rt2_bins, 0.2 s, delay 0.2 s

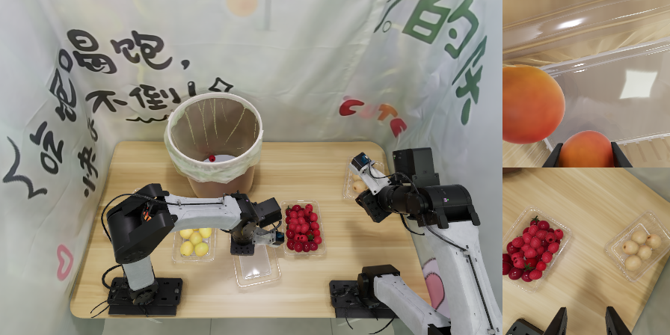R 189 -267 244, 47 18 -86, 56 -82 14, 34. L 129 40 25, -1 1 -100, -100 1 1, 39. Camera -152 21 898, 54 0 -84, 1 -100 1

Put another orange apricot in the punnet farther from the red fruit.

0 128 128 128 128 128 128 162 127 128 128 128 129 128 185
